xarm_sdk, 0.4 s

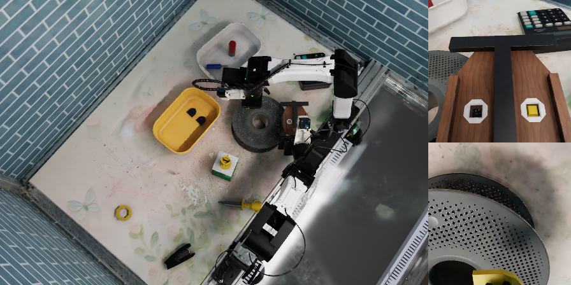R 286 -134 120, -1 -1 -100, 55 -84 0, 7. L 105 -146 131, 56 -67 -49, -77 -64 -1, 84. Camera 72 344 1417, 17 -21 -96, -79 -62 0
right.set_servo_cartesian([286.4, -134.0, 119.9, -179.8, 0.8, 33.3])
right.set_gripper_position(65)
left.set_servo_cartesian([105.4, -145.9, 131.5, -178.5, -60.5, -51.8])
left.set_gripper_position(762)

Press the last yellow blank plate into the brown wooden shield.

right.set_servo_cartesian([284.1, -136.8, 101.4, -179.7, -0.2, 30.1])
right.set_gripper_position(0)
left.set_servo_cartesian([103.5, -152.1, 141.4, -179.9, -61.2, -50.7])
left.set_gripper_position(387)
